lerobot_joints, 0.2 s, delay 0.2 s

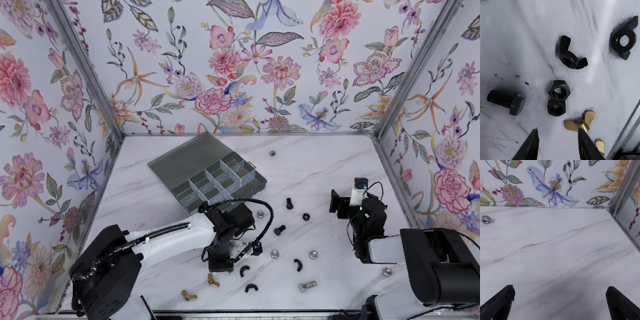R joints -1 89 17 53 3 -2, 378 -318 96, 95 -6 -31, -5 -100 4, 94. L joints -51 92 58 -57 0 33, 167 99 59, 0 1 -100, -99 -12 0, 41. Camera -124 40 870, 64 0 -76, -1 -100 -1
{"right_j1.pos": -0.8, "right_j2.pos": 88.5, "right_j3.pos": 17.3, "right_j4.pos": 53.4, "right_j5.pos": 3.0, "right_j6.pos": -1.9, "right_grip.pos": 100, "left_j1.pos": -50.9, "left_j2.pos": 91.6, "left_j3.pos": 58.3, "left_j4.pos": -57.1, "left_j5.pos": 0.2, "left_j6.pos": 32.9, "left_grip.pos": 43}

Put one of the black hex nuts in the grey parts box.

{"right_j1.pos": -0.8, "right_j2.pos": 88.5, "right_j3.pos": 17.3, "right_j4.pos": 53.4, "right_j5.pos": 3.0, "right_j6.pos": -1.9, "right_grip.pos": 100, "left_j1.pos": -50.6, "left_j2.pos": 95.2, "left_j3.pos": 53.3, "left_j4.pos": -47.7, "left_j5.pos": 0.3, "left_j6.pos": 30.2, "left_grip.pos": 42}
